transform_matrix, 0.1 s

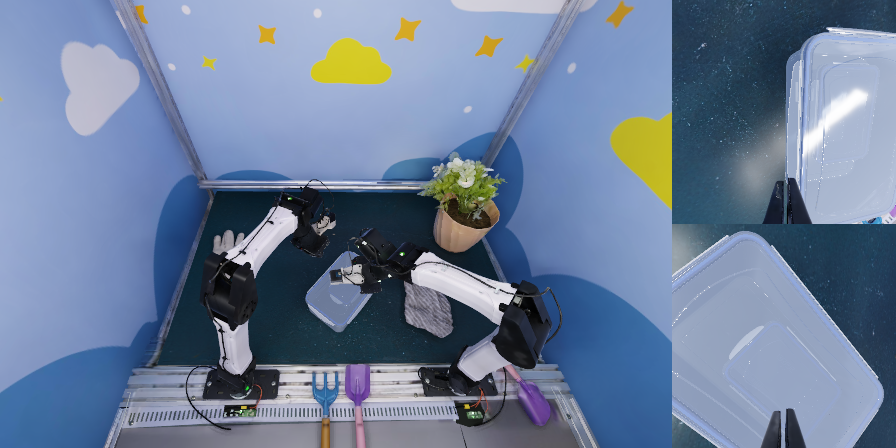R 247 -8 141, 21 44 -87, 95 14 30, 0. L 334 95 152, 3 -31 -95, -60 -76 23, 0. Camera -136 69 885, 63 -3 -78, -2 -100 3
right matrix: -0.250 0.945 0.210 0.247 0.888 0.137 0.439 -0.008 0.386 0.296 -0.874 0.141; gripper: 0.000
left matrix: 0.798 -0.602 0.034 0.334 -0.564 -0.764 -0.313 0.095 0.214 0.231 -0.949 0.152; gripper: 0.000

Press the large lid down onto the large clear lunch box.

right matrix: -0.408 0.873 0.267 0.277 0.788 0.189 0.586 0.030 0.461 0.449 -0.765 0.130
left matrix: 0.798 -0.602 0.033 0.334 -0.564 -0.764 -0.313 0.095 0.214 0.231 -0.949 0.152
